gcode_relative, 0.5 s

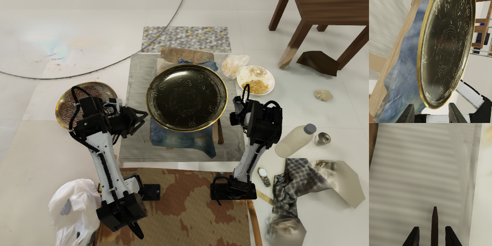R 411 -280 26, 59 10 -80, 18 -98 0, 28. L 224 159 349, 52 -67 -52, 32 -41 85, 36. Camera -148 18 1016, 46 -2 -89, -1 -100 1

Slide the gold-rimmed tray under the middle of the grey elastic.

T1 G91 G1 X-3.7 Y-0.7 Z25.4 A0.1 B0.3 C-0.1 S28.4
T2 G91 G1 X0.6 Y0.1 Z0.1 A0.2 B-0.3 C0.3 S34.5
